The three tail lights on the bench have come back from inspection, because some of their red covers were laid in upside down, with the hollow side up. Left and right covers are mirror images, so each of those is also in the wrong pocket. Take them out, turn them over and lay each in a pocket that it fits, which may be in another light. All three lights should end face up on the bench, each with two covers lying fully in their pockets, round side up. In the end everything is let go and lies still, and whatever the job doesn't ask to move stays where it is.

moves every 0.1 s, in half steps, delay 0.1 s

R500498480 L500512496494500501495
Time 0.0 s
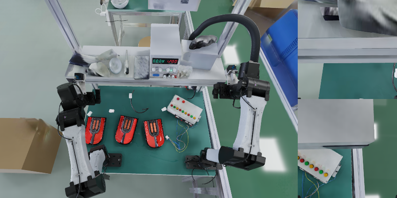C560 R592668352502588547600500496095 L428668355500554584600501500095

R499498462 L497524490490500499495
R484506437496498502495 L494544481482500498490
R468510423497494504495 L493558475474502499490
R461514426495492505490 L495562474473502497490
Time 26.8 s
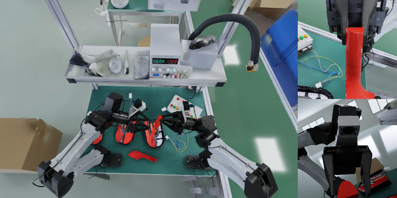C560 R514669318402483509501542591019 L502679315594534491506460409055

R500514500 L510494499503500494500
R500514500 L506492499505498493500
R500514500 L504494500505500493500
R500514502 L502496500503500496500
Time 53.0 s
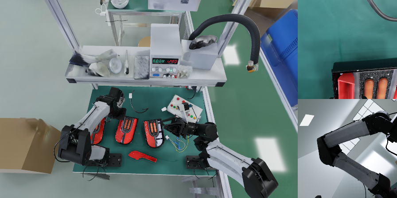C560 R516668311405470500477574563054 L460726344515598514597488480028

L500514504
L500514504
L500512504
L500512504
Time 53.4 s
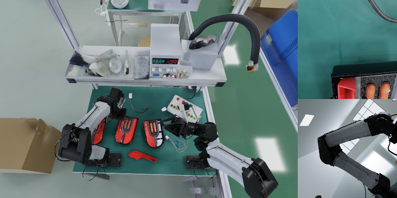C560 R516668311405470500477574563054 L460728344515598514597488480028

L500508504
L500506502
hold
hold
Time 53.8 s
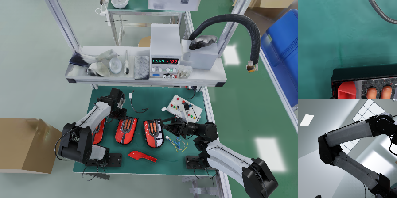C560 R516668311405470500477574563054 L461729345515598514597488480028

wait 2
L500504500
L500506500498502500500
L500508500
L500508502
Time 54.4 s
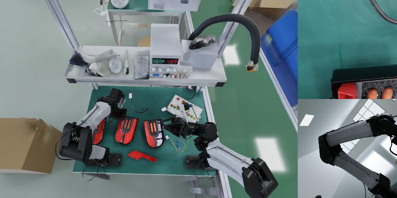C560 R516668311405470500477574563054 L461730345515598514597488480028

L500508502
L500506502
hold
hold
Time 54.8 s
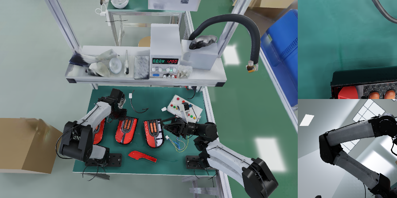C560 R516668311405470500477574563054 L461731345515598513597488480028

hold
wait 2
L500500500500502500495
L500500500500502500495
L500500500500502500490
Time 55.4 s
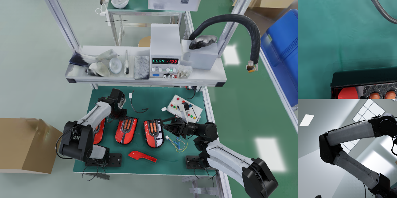C560 R516668311405470500477574563054 L461731345515598514597488479024

L500500500500500500490
L500500500500500500490
L500500500500500500491
L500500500500500500495
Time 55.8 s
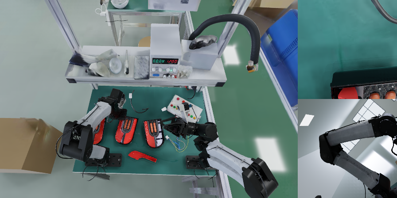C560 R516668311405470500477574563054 L461731345515598513597488479018

L500500500500500500495
L500500500500500500495
L500500500500500500505
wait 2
L500482498
L500464496
L508438485503502494500
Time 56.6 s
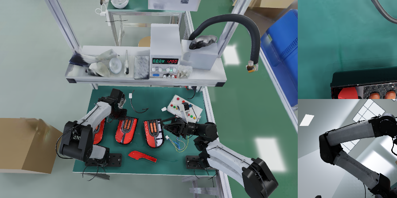C560 R516668311405470500477574563054 L461731345515598513597488479018

L520412479506504487500
L525406477508506485500
L540412465507510477500
L548424452504512471500
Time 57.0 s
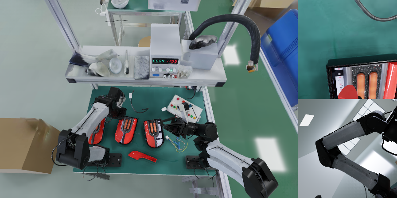C560 R516668311405470500477574563054 L463720342520597517596484476018

L554428445504514467500
L558424448505514463500
L563422452503514461500
L559424458503514461500
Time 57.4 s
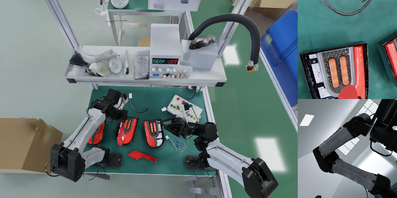C560 R516668311405470500477574563054 L469712335533593518591473468018

L560418464505514461500
L562412466507514459500
L557416471505514463500
L557410475505514461500
